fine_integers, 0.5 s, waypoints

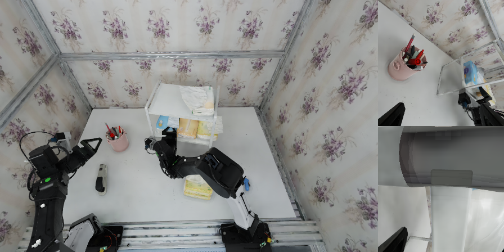R 422 12 150, 99 -6 -14, 14 -2 99, 88. L 294 321 241, 88 -35 -31, -1 -68 74, 93. Camera -133 -61 870, 64 -2 -77, -2 -100 1
42178,1216,15028,13508,12585,11074,8845,29359,32073,24087,20360,5245,12229,9291

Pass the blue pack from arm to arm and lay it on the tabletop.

37153,1636,14484,13479,12657,10934,8784,29374,32080,24088,20366,5242,12229,9330
